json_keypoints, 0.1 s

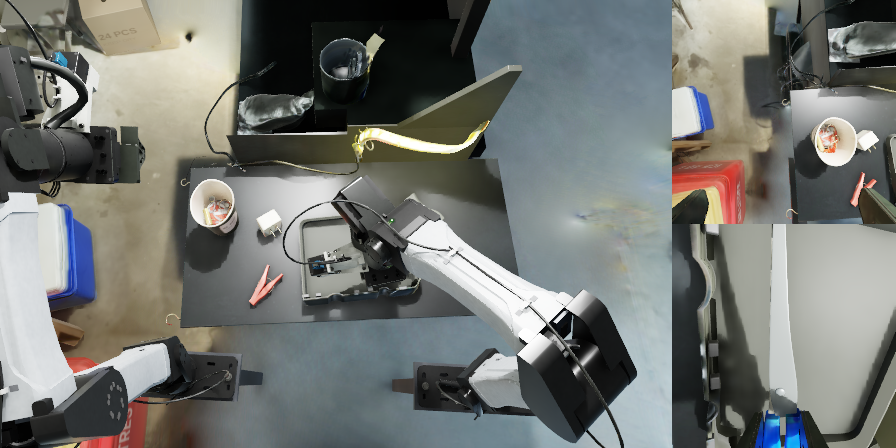R 206 -68 70, 9 8 -99, 96 26 11, 23. L 276 309 310, 48 1 -88, 2 -100 0, 92. Camera 0 -5 876, 32 0 -95, 5 -100 1
{"right": {"points": [195.2, -77.7, 188.7, 185.1, -73.9, 67.2, 226.6, -62.5, 71.8]}, "left": {"points": [218.6, 307.1, 415.1, 277.0, 252.7, 309.4, 274.3, 364.8, 309.7]}}

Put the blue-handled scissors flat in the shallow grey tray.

{"right": {"points": [193.1, -68.4, 176.4, 180.9, -67.2, 55.4, 218.7, -56.7, 58.1]}, "left": {"points": [218.5, 307.0, 415.2, 277.0, 252.6, 309.6, 274.3, 364.8, 309.9]}}
